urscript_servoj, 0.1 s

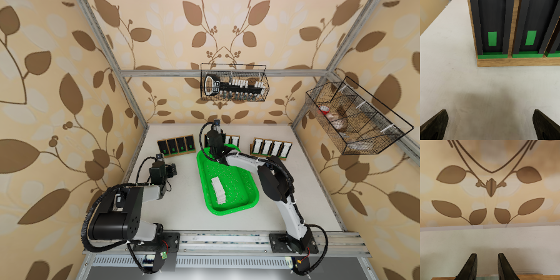R joints 43 132 100 18 47 9, 537 29 182, 98 -7 -18, -7 -100 2, 24. L joints 1 87 22 31 -10 -7, 361 340 43, 80 19 -56, 22 -97 -2, 94. Camera -47 61 792, 63 1 -77, 1 -100 -1
servoj([0.7502, 2.3003, 1.7387, 0.3175, 0.8121, 0.1623]) # right
rq_move(190) # right
servoj([0.0121, 1.5255, 0.3788, 0.5461, -0.1784, -0.1173]) # left
rq_move(0) # left

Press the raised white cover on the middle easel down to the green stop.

servoj([0.7457, 2.2704, 1.7411, 0.2257, 0.7899, 0.2043]) # right
rq_move(194) # right
